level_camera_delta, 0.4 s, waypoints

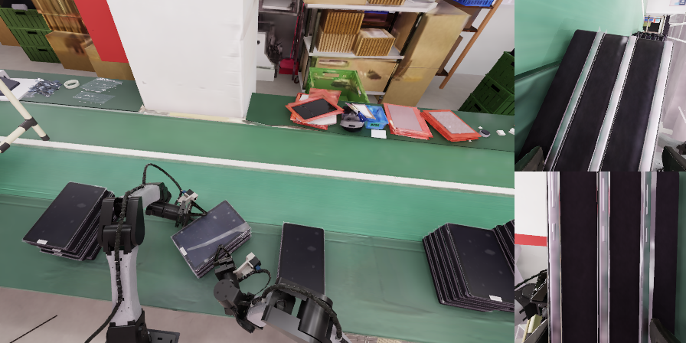R -91 826 331, -27 17 95, 19 97 -12, 75. L -189 818 462, 95 31 -8, 32 -95 2, 91. Camera 890, 2 75 66, 100 -3 0

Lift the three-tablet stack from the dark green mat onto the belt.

R505498508504503509493 L516507475482505501499
